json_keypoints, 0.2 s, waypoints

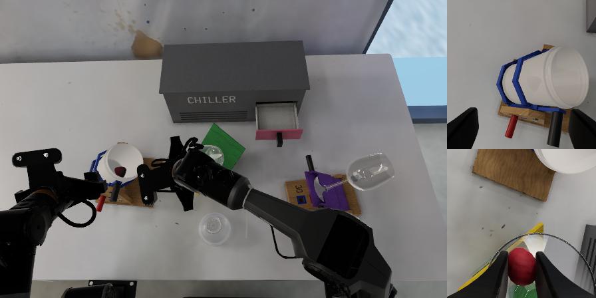R 277 126 170, 33 33 -89, 90 18 40, 21. L 233 321 254, 63 11 -77, 13 -99 -4, 76. Camera 6 -18 852, 44 4 -90, 1 -100 -4
{"right": {"points": [237.3, 86.7, 276.4, 258.4, 122.3, 161.9, 295.2, 129.7, 178.3]}, "left": {"points": [157.4, 307.9, 346.5, 239.1, 273.9, 252.5, 226.5, 368.7, 255.9]}}

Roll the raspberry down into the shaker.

{"right": {"points": [239.1, 85.1, 274.5, 255.6, 119.9, 158.0, 301.2, 129.1, 178.3]}, "left": {"points": [158.6, 308.1, 346.6, 239.8, 273.8, 252.2, 227.4, 368.6, 255.6]}}
